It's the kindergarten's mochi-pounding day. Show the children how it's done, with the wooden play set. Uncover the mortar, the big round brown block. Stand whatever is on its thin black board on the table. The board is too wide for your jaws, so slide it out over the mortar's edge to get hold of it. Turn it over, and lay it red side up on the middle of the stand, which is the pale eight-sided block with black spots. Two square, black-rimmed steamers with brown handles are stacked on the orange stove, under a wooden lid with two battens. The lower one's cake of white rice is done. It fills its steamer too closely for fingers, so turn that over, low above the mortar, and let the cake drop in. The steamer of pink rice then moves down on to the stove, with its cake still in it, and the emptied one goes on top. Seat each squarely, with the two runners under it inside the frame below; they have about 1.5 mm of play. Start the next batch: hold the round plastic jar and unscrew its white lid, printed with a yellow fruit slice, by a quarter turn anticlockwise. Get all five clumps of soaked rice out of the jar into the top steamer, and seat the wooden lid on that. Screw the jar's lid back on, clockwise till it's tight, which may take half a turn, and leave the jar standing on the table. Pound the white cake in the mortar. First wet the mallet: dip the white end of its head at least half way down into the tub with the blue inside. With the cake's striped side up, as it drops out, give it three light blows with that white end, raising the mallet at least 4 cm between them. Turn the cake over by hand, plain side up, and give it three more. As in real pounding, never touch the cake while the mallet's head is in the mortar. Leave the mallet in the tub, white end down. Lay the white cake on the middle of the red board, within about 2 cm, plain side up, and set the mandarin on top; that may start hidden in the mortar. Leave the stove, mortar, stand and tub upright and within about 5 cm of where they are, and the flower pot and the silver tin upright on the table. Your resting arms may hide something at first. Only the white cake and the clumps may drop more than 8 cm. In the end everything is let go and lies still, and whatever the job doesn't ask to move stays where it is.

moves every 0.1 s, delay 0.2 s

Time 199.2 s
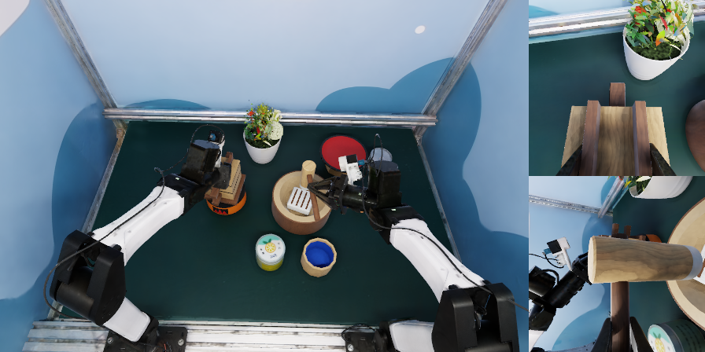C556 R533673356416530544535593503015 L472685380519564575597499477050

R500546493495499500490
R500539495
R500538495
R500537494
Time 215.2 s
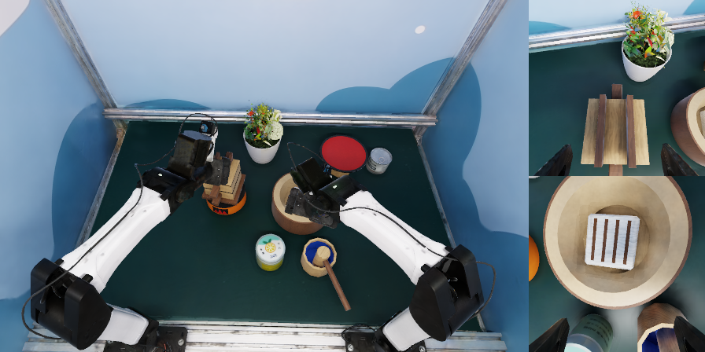C556 R533692350494593537595517474091 L470668373519563575597499477075

R504507527504508489500
R503505525504507491500
R503501520504506493500
R503501517504505495500
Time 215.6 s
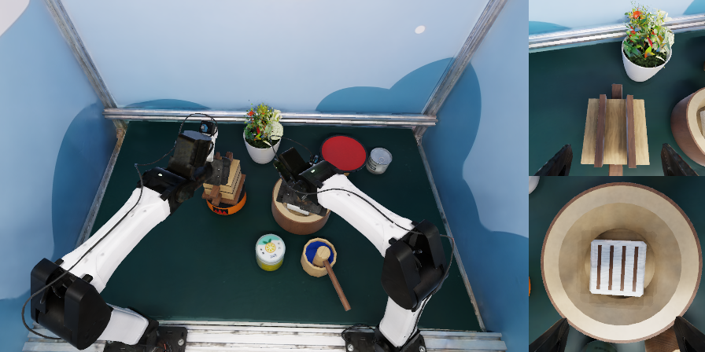C556 R531695359506593536595506468091 L470668373519563575597499477075

R505501514504504496500
R505503514504504497500
R505504514504503497500
R504504515505503498500
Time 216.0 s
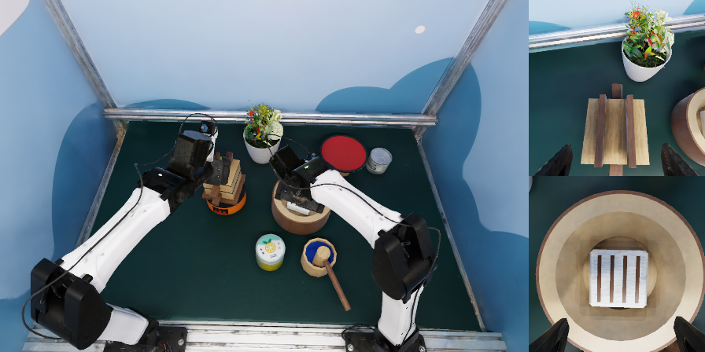C556 R531697361510593536594503466091 L470668373519563575597499477075

R503504517505503498500
R504504516505503498500
R505503515505503498500
R505500514505503498500
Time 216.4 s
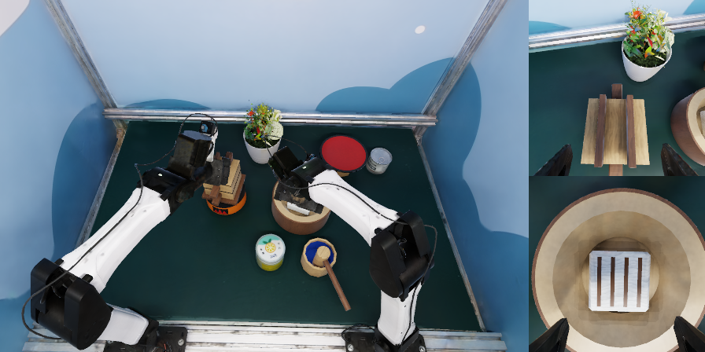C556 R531699362511593535594502466091 L470668373519563575597499477075

R505498513505503498500
R505498512505503498500
R505498512505503498500
R504499512505503498500
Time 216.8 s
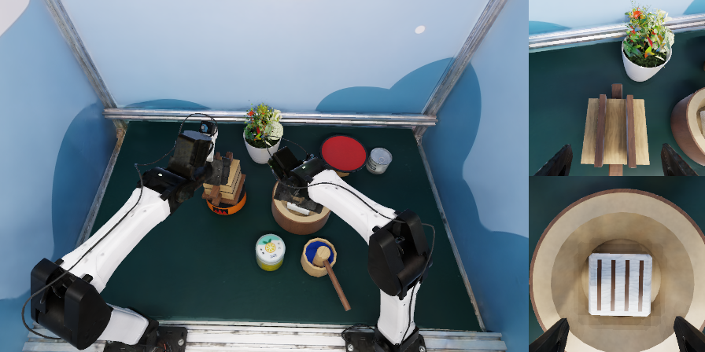C556 R531700363511593536594502466091 L470668373519563575597499477075

R504499510504502498500
R502498507503502499500
R501497504
R499497502
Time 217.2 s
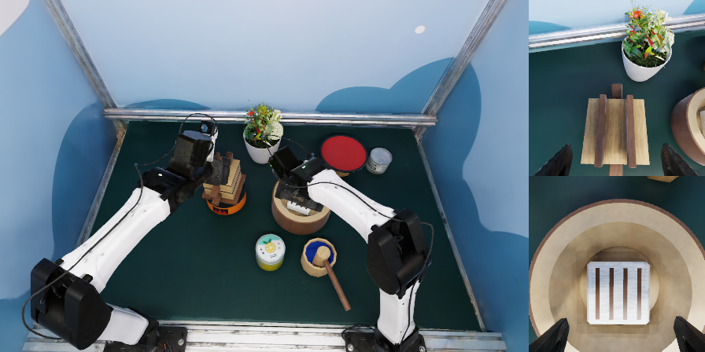C556 R532700365514592538593501464091 L470668373519563575597499477075

R499498501
hold
hold
hold
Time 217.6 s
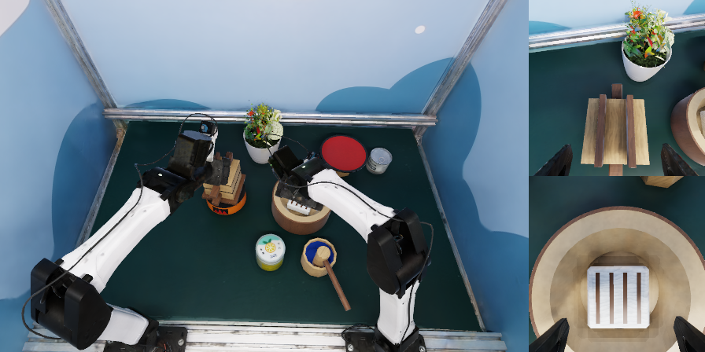C556 R532700366515591539593501463091 L470668373519563575597499477075

hold
R501512499498499501500
R502522499496499501500
R503524499496499500500
R504529500495499500500
R503529501496498500500
R502527502497498500500
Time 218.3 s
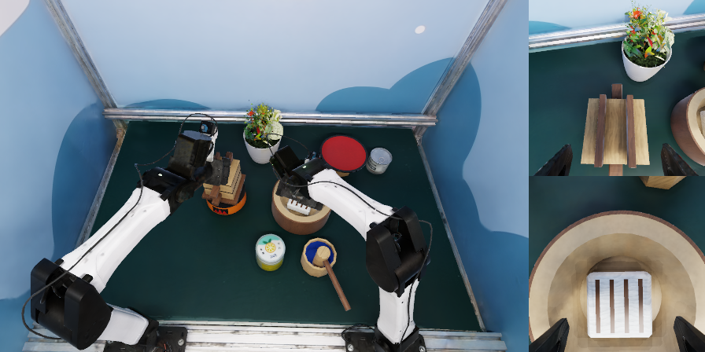C556 R533702367515591540592502462091 L470668373519563575597499477075

R501524502497498501500
R500520500497497501500
R500517500497497500500
R501516500497497500500
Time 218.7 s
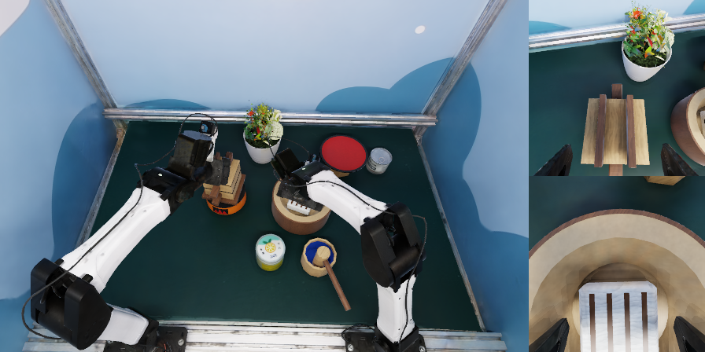C556 R534707370515591540592502461091 L470668373519563575597499477075

R501517501497498500500
R501516502
R501515502498498500500
R500512500498497500500
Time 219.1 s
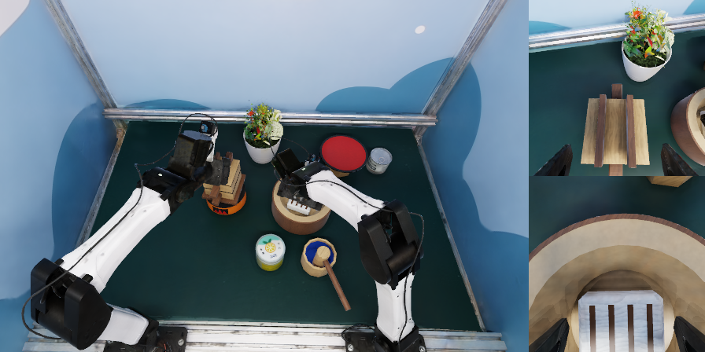C556 R534710372515590540592502461091 L470668373519563575597499477075

R499509498499497500500
R500508496498498500500
R501509495497498500500
R501509494497498500500
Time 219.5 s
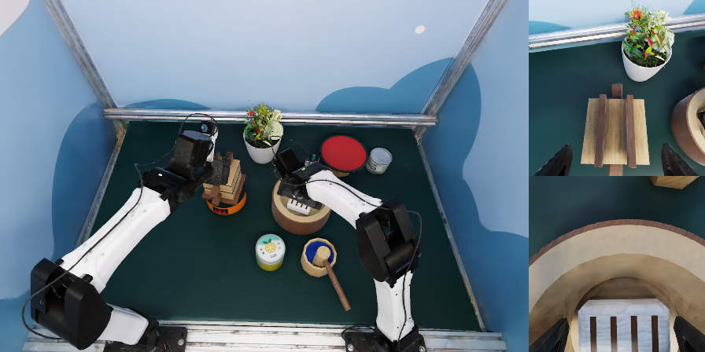C556 R534711373515590541592503461091 L470668373519563575597499477075

R501509493497498499500
R501508494497498500500
R500505495
R499503497
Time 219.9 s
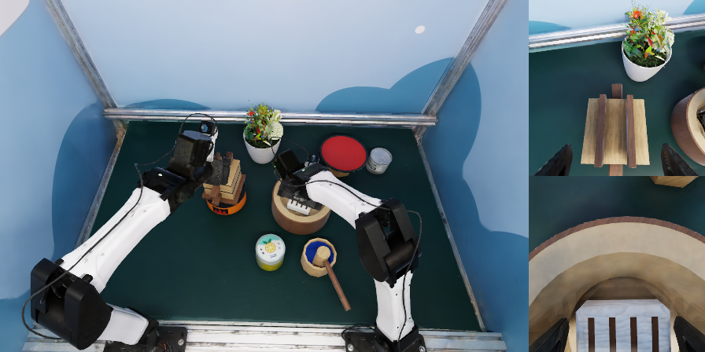C556 R534712373515590541592502462091 L470668373519563575597499477075

hold
hold
hold
hold
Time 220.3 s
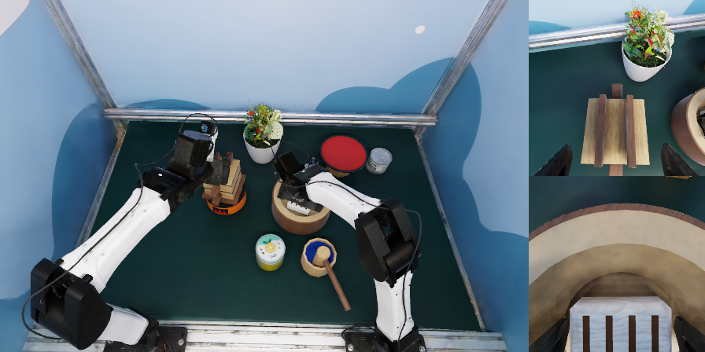C556 R534713372514591539593501463091 L470668373519563575597499477075

hold
R500499500500500500460
R500499501500500500460
R500499501500500500460
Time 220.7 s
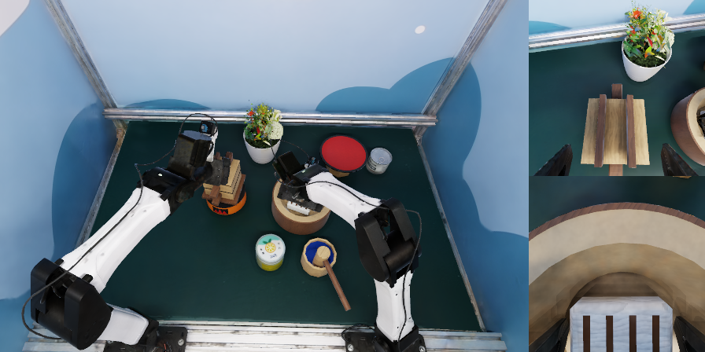C556 R534713372514591539593502463082 L470668373519563575597499477075

R500499501500500500460
R500498501500500500460
R499485502501500500490
R499472503502500501490
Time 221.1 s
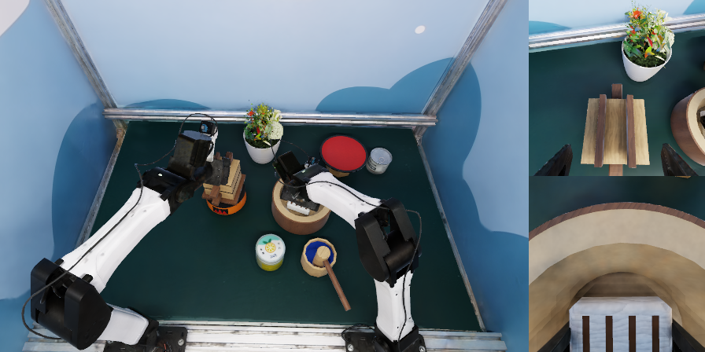C556 R534713372514591539593502463074 L470668373519563575597499477075

R499459502
R499449502
R500454500502500501490
R501460498
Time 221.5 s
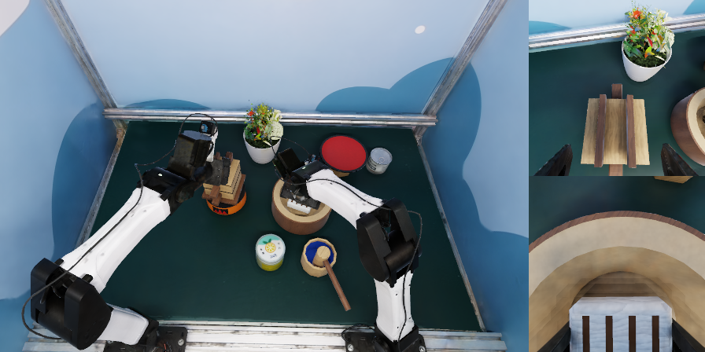C556 R534710372514591538593501463074 L470668373519563575597499477075

R501470497
R501477497
R500479499
R499478501503500502490
